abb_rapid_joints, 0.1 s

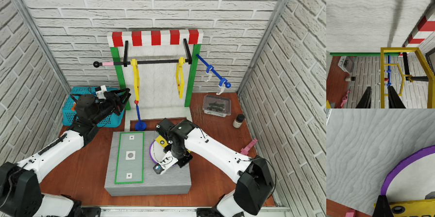R joints 44 87 75 -77 0 -85, 190 -119 157, 0 1 -100, 78 63 1, 0. L joints -19 81 57 24 21 -90, 414 94 344, 76 -65 -1, 1 0 100, 23. Camera -115 -57 903, 62 0 -78, 0 -100 1
T_ROB_R: MoveAbsJ [44.3,87.3,74.7,-76.5,-0.2,-84.5], vmax, fine, tool0;
T_ROB_R: g_MoveTo 0.0;
T_ROB_L: MoveAbsJ [-19.4,81.5,56.9,24.4,20.8,-90.1], vmax, fine, tool0;
T_ROB_L: g_MoveTo 22.6;

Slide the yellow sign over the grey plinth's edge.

T_ROB_R: MoveAbsJ [40.8,85.2,72.5,-76.1,1.8,-92.5], vmax, fine, tool0;
T_ROB_L: g_MoveTo 23.2;
